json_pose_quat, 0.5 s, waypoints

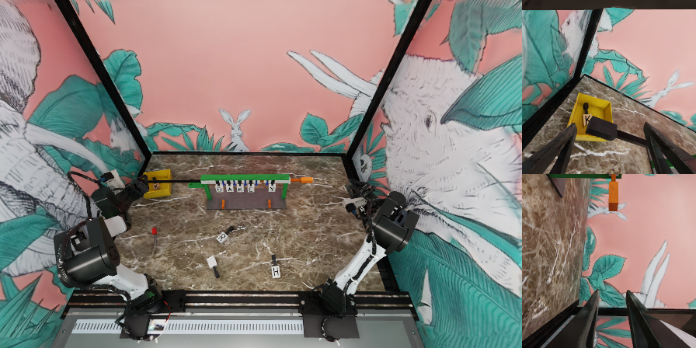R 427 -449 159, 77 64 0, 1 0 100, 37. L 416 455 179, 98 2 -21, 12 -86 49, 90. Camera -118 -55 897, 63 -1 -78, 0 -100 1
{"right": {"position": [0.427, -0.449, 0.159], "rotation": [0.298, 0.305, 0.640, 0.640], "gripper": 0.037}, "left": {"position": [0.416, 0.455, 0.179], "rotation": [0.160, 0.749, 0.210, 0.607], "gripper": 0.090}}

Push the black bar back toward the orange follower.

{"left": {"position": [0.430, 0.453, 0.174], "rotation": [0.153, 0.753, 0.220, 0.601], "gripper": 0.091}}
